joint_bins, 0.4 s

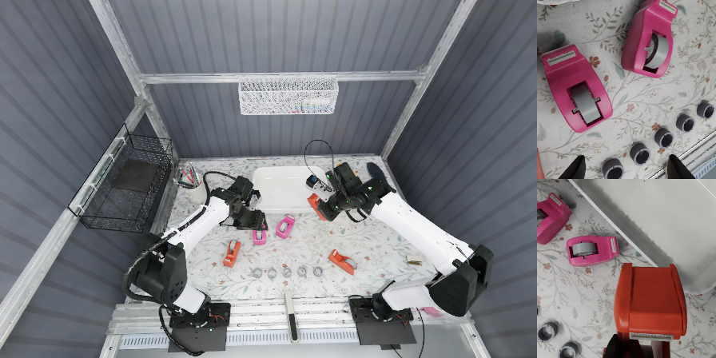R joints 32 81 77 -58 -3 -12, 285 -118 220, 37 30 -88, 69 -72 4, 9. L joints -26 87 68 -54 22 -13, 261 105 135, 4 -45 -89, -31 -85 42, 59. Camera -121 66 886, 63 0 -77, -2 -100 -1

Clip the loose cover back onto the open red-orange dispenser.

110 140 132 117 123 165 0 128 128 128 128 128 127 159
